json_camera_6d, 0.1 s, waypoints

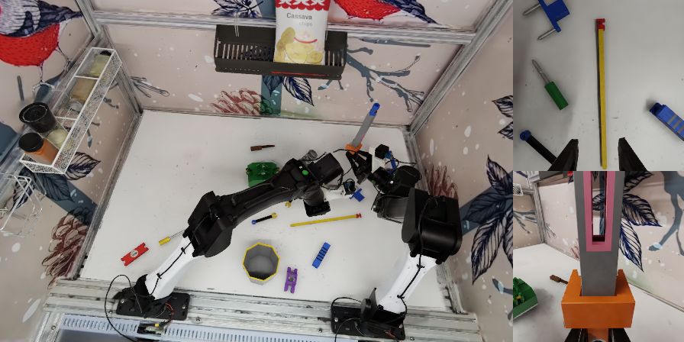R 311 -57 947, -64 -67 38, 77 -54 34, 16. L 199 112 902, 40 43 81, 13 84 -52, 32. Camera 935, 1 -53 -85
{"right": {"position": [0.311, -0.057, 0.947], "rotation": [0.022, -0.516, -0.856, 0.768, -0.539, 0.345], "gripper": 0.016}, "left": {"position": [0.199, 0.112, 0.902], "rotation": [0.908, -0.315, -0.277, 0.134, 0.844, -0.520], "gripper": 0.032}}

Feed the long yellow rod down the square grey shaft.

{"right": {"position": [0.311, -0.056, 0.947], "rotation": [0.025, -0.515, -0.857, 0.760, -0.547, 0.351], "gripper": 0.000}, "left": {"position": [0.202, 0.133, 0.917], "rotation": [0.945, -0.279, -0.171, 0.159, 0.849, -0.505], "gripper": 0.032}}
